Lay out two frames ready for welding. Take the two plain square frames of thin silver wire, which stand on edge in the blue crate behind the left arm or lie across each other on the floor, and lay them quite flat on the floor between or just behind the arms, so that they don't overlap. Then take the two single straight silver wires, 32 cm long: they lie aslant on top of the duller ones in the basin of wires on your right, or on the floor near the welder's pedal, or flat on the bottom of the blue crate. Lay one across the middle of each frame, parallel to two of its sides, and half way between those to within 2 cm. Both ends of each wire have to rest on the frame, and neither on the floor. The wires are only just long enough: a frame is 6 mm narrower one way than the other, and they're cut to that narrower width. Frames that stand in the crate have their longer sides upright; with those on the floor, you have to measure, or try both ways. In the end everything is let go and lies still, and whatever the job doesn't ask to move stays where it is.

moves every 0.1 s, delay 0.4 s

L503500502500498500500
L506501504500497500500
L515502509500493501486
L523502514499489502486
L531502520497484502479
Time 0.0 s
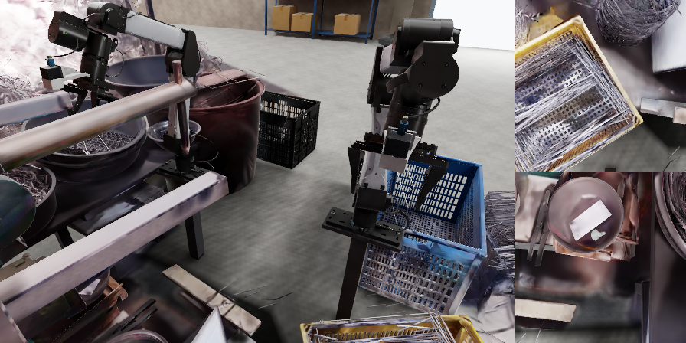C532 R392579439476588459413500550095 L550580353478589460412500547095

L534502523496482502486
L535503523496480502480
L536504521496480502487
L535506521497480501479
L534506522497480501486
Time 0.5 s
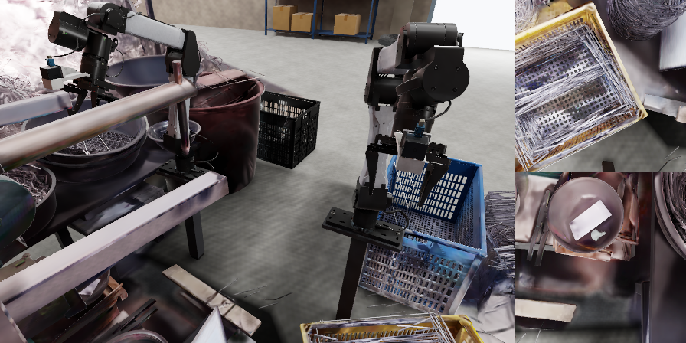C532 R392579439476588459413500550095 L561582361484589457405499532065

L533506523496480500484
L533506524496479500491
L533507525496479499492
L533507524496480498500
L531507525497481498500
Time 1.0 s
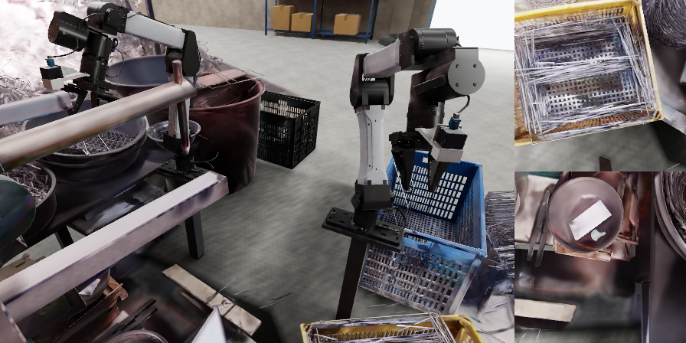C532 R392579439476588459413500550095 L574585369496587451400499507038

L530507525498482497500
L528506525498482496500
L526507527498483496500
L525506528499483496500
L525506528500483496500
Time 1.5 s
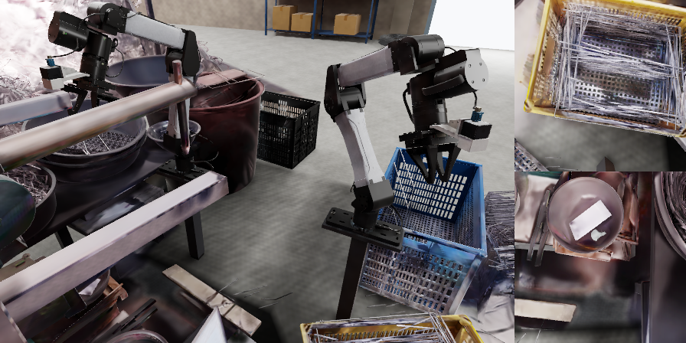C532 R392579439476588459413500550095 L591588382518585450405502469030

L523505528501484496500
L522505528501485496500
L522503530501485496500
L521502530501485497500
L521501530501486497500
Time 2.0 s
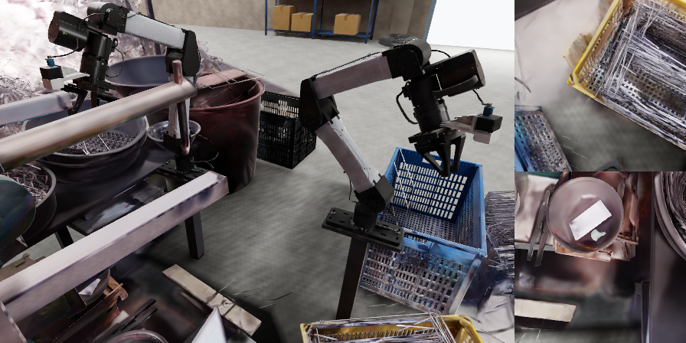C532 R392579439476588459413500550095 L602591394536584459419506442030

L520501529501487498500
L521501530500487499500
L522501531499487499500
L522499532499487498500
L522498532498487497500
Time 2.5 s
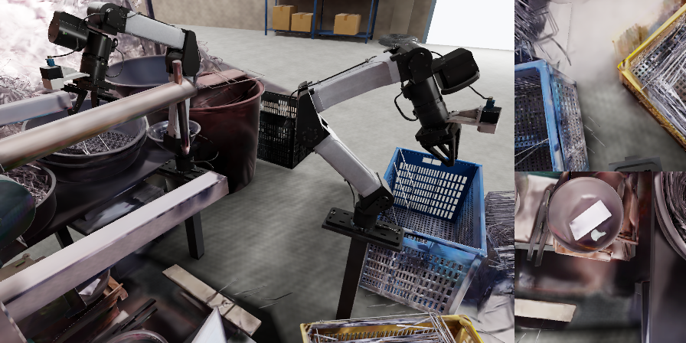C532 R392579439476588459413500550095 L612593411549584478444511418030

L521497533498487496500
L521496535498487496500
L520495536498487495500
L521493536497487494500
L521491537498487493500
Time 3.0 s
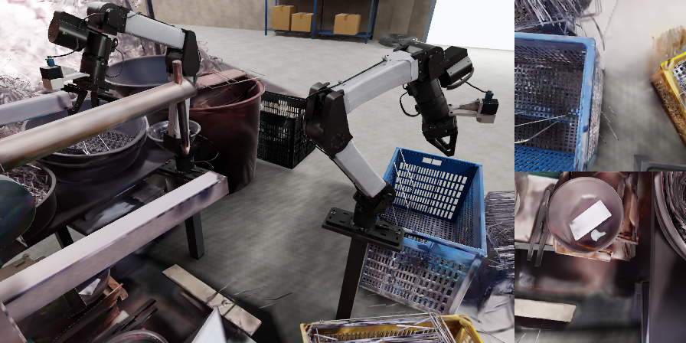C532 R392579439476588459413500550095 L618594425551585490464510407030

L521489538498487493500
L521488539498486492500
L520488540498485492500
L520489540498485492500
L520489541498484492500
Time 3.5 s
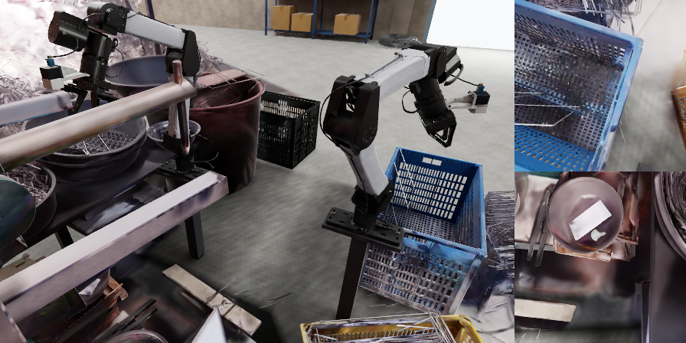C532 R392579439476588459413500550095 L625596442553585500488507401030

L520487543499484492500
L519487544499483492500
L518487542499483492500
L515488538500485492500
L513489533500487493500
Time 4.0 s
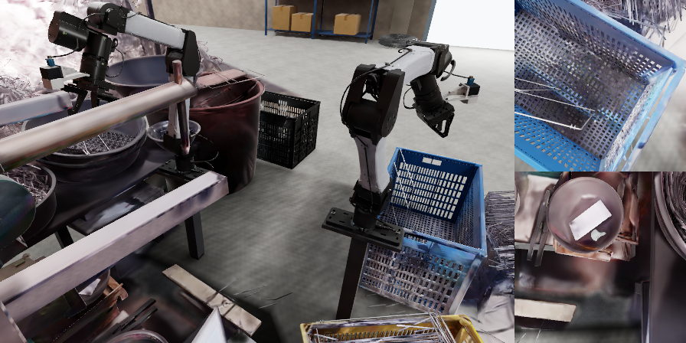C532 R392579439476588459413500550095 L630597457554584507507504400030

L510489523501491494500
L509489520501492495500
L507489519502493496500
L507489519502493496500
L506490518501493496500
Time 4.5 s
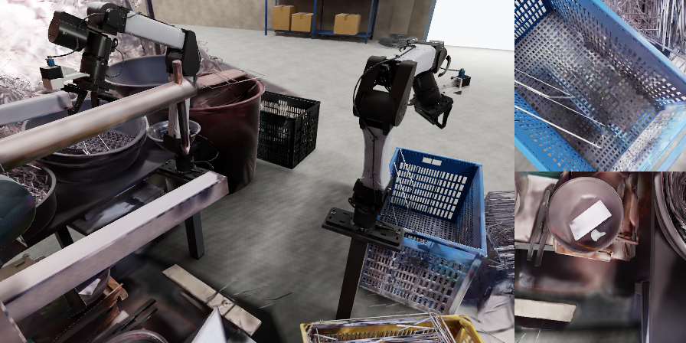C532 R392579439476588459413500550095 L634597470556582515525500403030

L506491516501494496500
L505490514501495496500
L505491514502495496500
L505490514502495496500
L505491514502496497500
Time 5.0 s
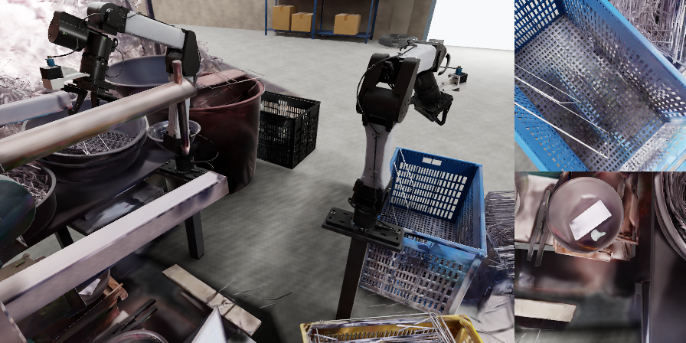C532 R392579439476588459413500550095 L636596474556581518531500405030

L505491511501497497500
L504491509502498497500
L503490507502498497500
L503490506502499497500
L502490506502499497500
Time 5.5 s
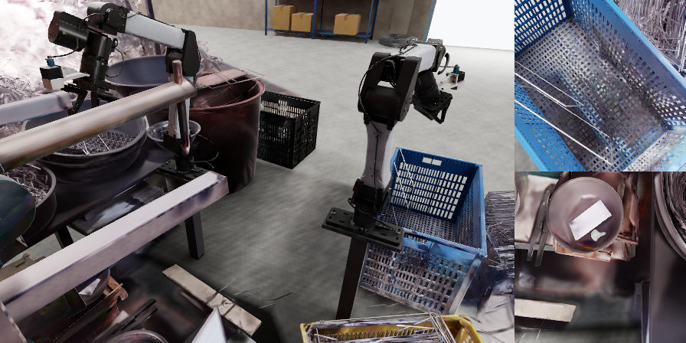C532 R392579439476588459413500550095 L637596477556581520535499406030

L502490506502499497500
L503492504
L503495502
L502498500
hold
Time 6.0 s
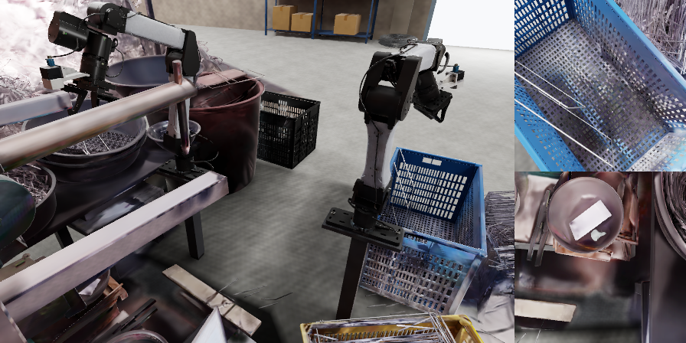C532 R392579439476588459413500550095 L637595478556580522536500407030

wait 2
L501503501499499500500
L501507503499497501500
L501515508497493502500
L500524511496489504500
L499535516495484506500
L497544518495481507500
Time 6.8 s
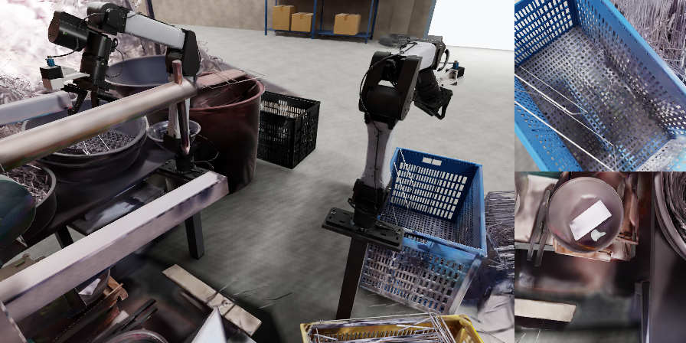C532 R392579439476588459413500550095 L638594479558579523538499407030

L497547519495479507500
L497546521496478507500
L497543522497477506500
L497543522498476506500
L495544521499476505500
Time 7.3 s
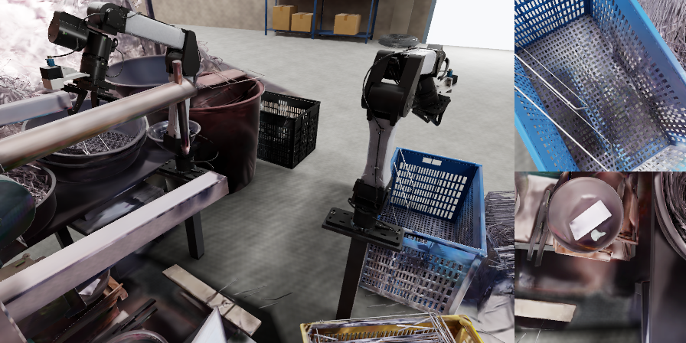C532 R392579439476588459413500550095 L638606485548583527555495416030

L495544520499476505500
L494544520500475505500
L494544520500475504500
L493544519501475504500
L492544519502475504500
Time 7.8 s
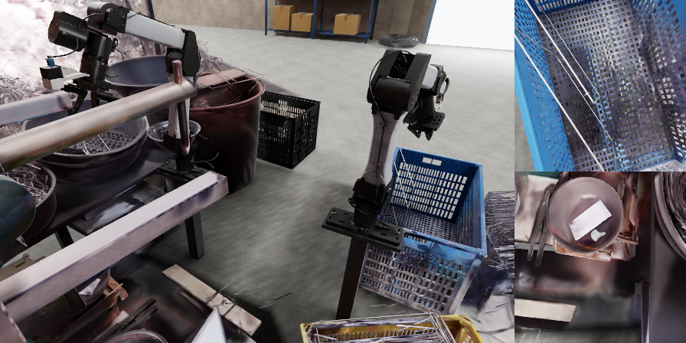C532 R392579439476588459413500550095 L639621492537587533573495432030

L492544518502475504500
L492543517503476503500
L491531511503482503500
L491528508503485503500
L491525506503487503500
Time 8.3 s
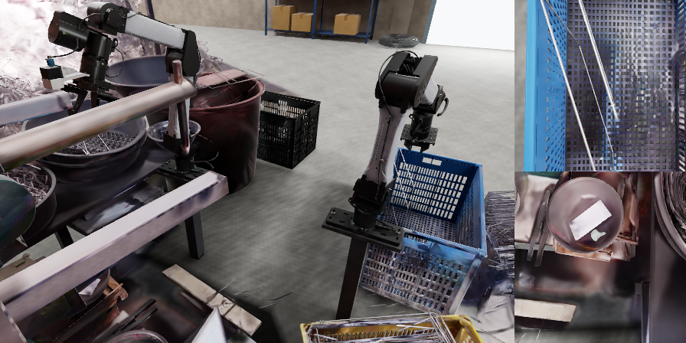C532 R392579439476588459413500550095 L639637499524589540589496455030

L491528505503488504500
L489525500502491505500
L490522499501494504500
L491518498502495504500
L491519498501496504500
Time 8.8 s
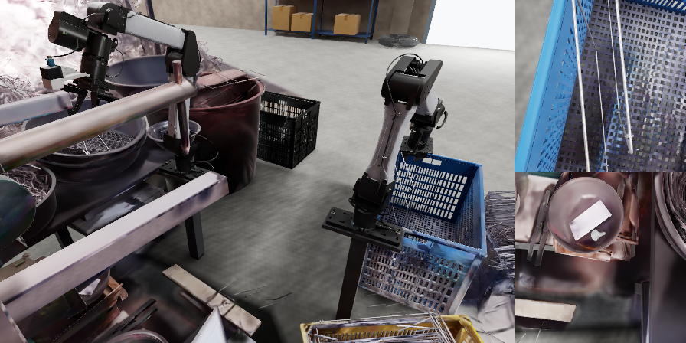C532 R392579439476588459413500550095 L638648504516588545596497473030

L489520497500496505500
L489519496500497505500
L489516496500498505500
L489516495500498506500
L489517495500498506500
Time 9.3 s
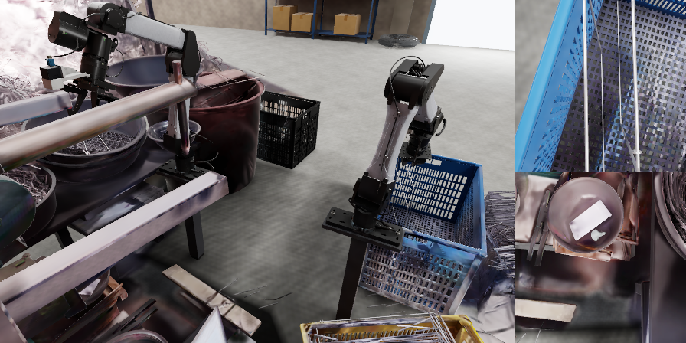C532 R392579439476588459413500550095 L638652505515587547597496477030

L488517494500498506500
L488514493500499506500
L489511494500499506500
L489510494500499506500
L489510494500499506500
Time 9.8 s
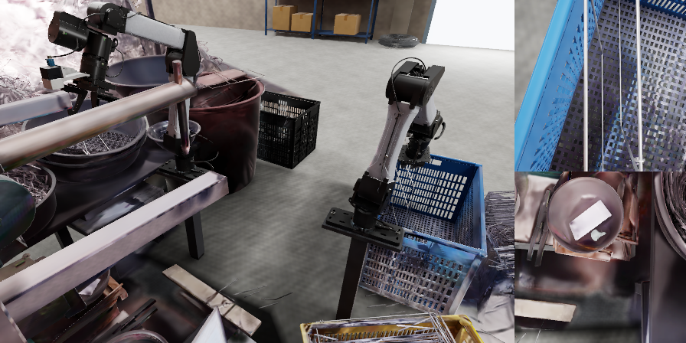C532 R392579439476588459413500550095 L639655505514587547598496478030

L489510494500499506500
L491509494499499505500
L494505496500499503500
L496502498
L497501499
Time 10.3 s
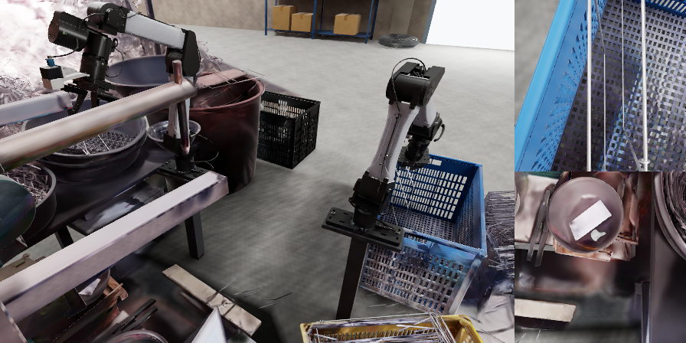C532 R392579439476588459413500550095 L637657504512587548598498479030

hold
L501498501
L501498501
L501498501
L501498501
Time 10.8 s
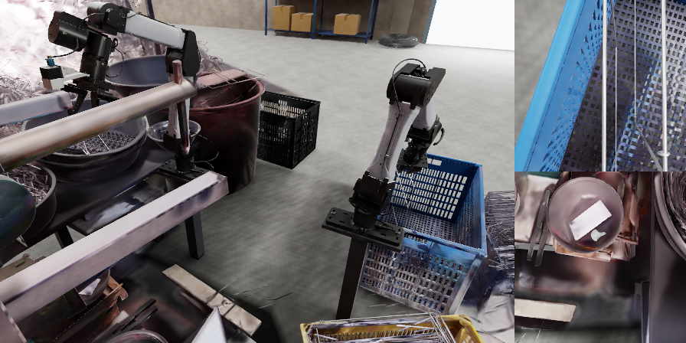C532 R392579439476588459413500550095 L635658503509587548598501479030

L501498501
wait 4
L501503501
L502508500
L502516500
L500523499
L499528497
L499523497
L500518498
L500515499
L500515498
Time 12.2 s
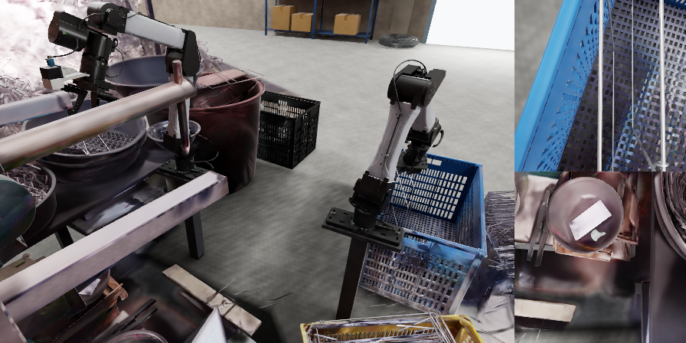C532 R392579439476588459413500550095 L636662504510587548598500480030

L499517497
L499515496
L498514496
L498513496
L498511496
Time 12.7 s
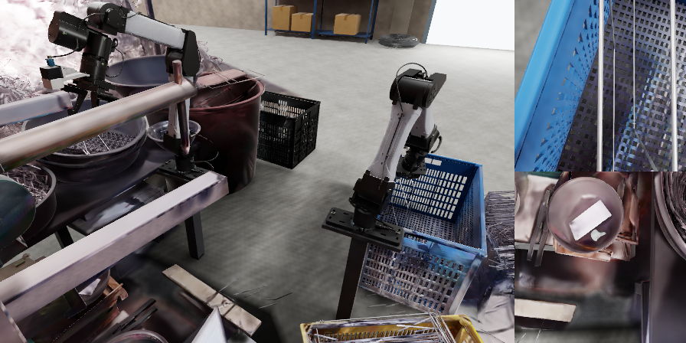C532 R392579439476588459413500550095 L636666504510587549598500480030

L498510496
L498509496498501502470
L498509496498501502470
L498509495498501502489
L498508496498501502500
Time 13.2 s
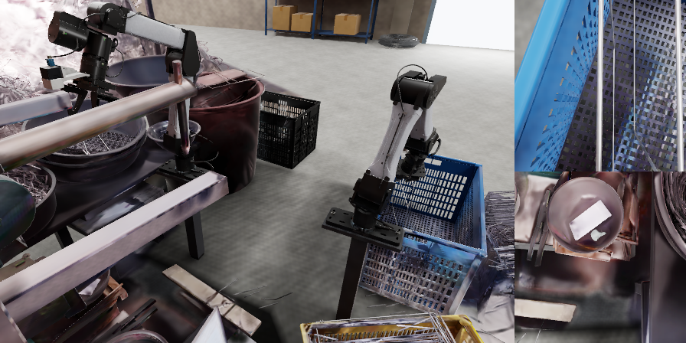C532 R392579439476588459413500550095 L637668505511586549598499480030

L498507496
L499504497
L499503498
L499503498
L499503498
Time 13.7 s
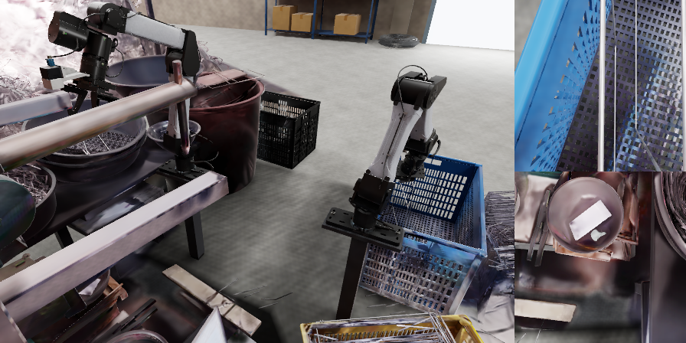C532 R392579439476588459413500550095 L636670504510587548598500480000

L499503498
L499503498
L499503498
L499502498
L498503498
L498502498
L498502498
L498502498
L498502498
L498502498
L499502498499500500524
L499502498499500500524
L498502498499500501517
L501495503
L505489507503500498500
L506489507503500497500
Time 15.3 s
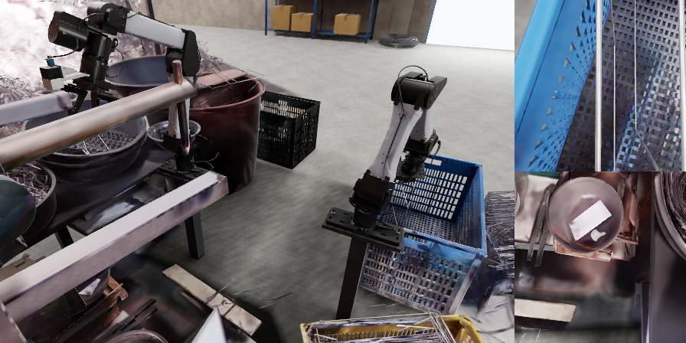C532 R392579439476588459413500550095 L636672503509588547598501479023

L506492507503499497500
L506494507503499497500
L506497507503499498500
L505499507503499498500
L505499507503499498500
L504500506502499498500
L504500505502499498495
L503500505502499499495
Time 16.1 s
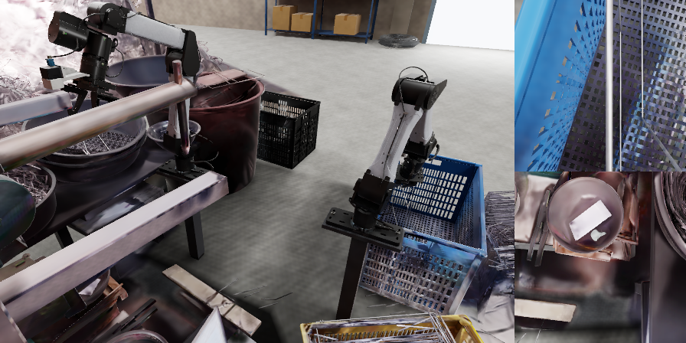C532 R392579439476588459413500550095 L635673502508589546598502479023

L503500504502499499494
L502501504501499499494
L502501504501499499494
L501501503501500500495
L501500502501500500495
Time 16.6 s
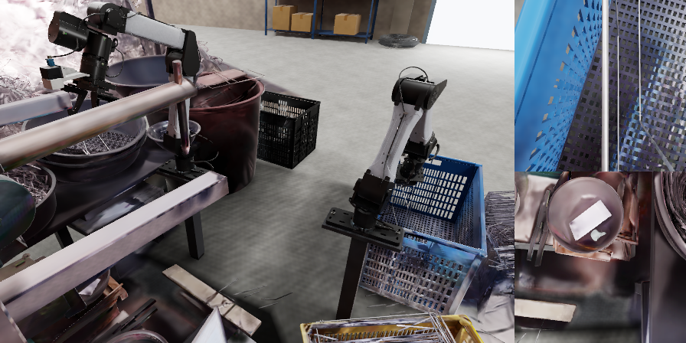C532 R392579439476588459413500550095 L636673503509588547598501479016

L500499501501500500495
L500499501500500500495
L500500501500500500495
hold
hold
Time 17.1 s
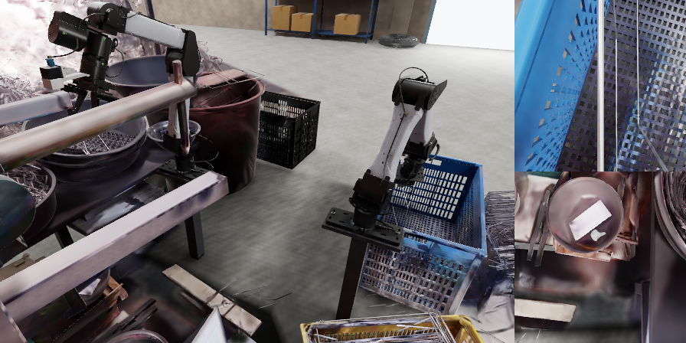C532 R392579439476588459413500550095 L636673503510588547598501479005

L500500500500500500507
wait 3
L500498500500500500490
L500497499
L500492498
L500487497
L499478494
L499468491
L499458489
L499454488
L496452487
L493452486
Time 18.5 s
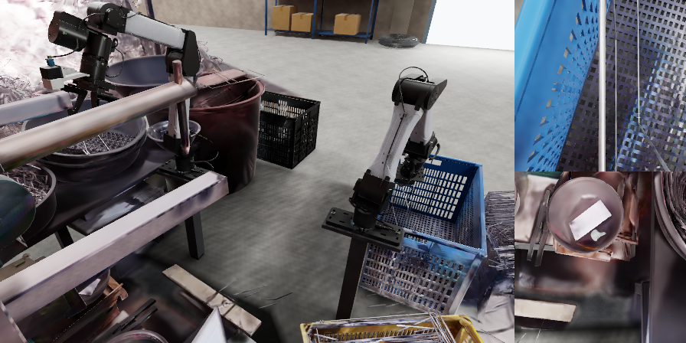C532 R392579439476588459413500550095 L636671502509588546598501478005

L491446488
L492439491
L492431494
L490428495
L487429493
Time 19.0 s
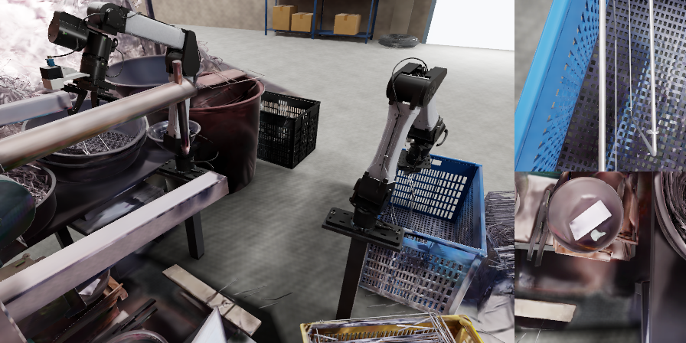C532 R392579439476588459413500550095 L636652499510587547598500478005

L484431491498499502496
L482433490497499503496
L480433491497499503496
L480432490497500503496
L480431489497500503496
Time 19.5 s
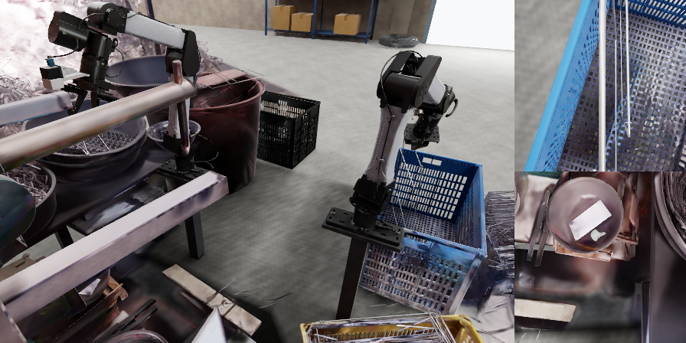C532 R392579439476588459413500550095 L636624500512586550598499478005

L480431487497501503496
L480433485497501503496
L481441480498502504496
L483451475499503505496
L484462466501504505496
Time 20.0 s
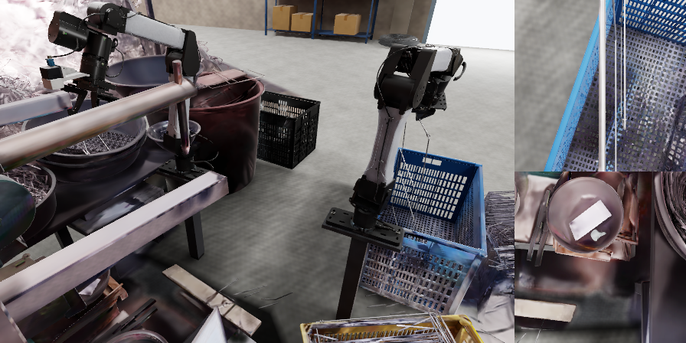C532 R392579439476588459413500550095 L634598501512585551598498480005

L486467461503505504496
L487474456504507502496
L485473454505507499496
L484477453504507496496
L485487452502508497496
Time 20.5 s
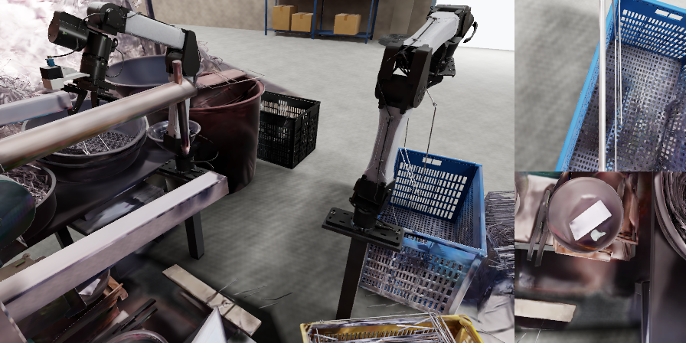C532 R392579439476588459413500550095 L631577493513583554597500475005

L487497452499509497496
L490502453498510497496
L490503453497511496496
L492503452497513495496
L492505452496514494496
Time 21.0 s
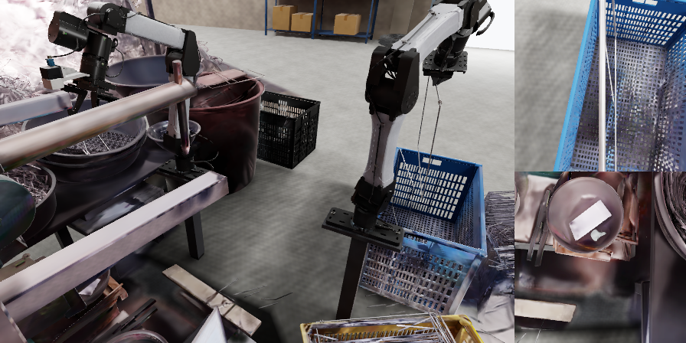C532 R392579439476588459413500550095 L629570477523581555593499464005

L493506451496514494496
L493508452495515493496
L494508452494515493496
L493509453494516494496
L494508453493516494496
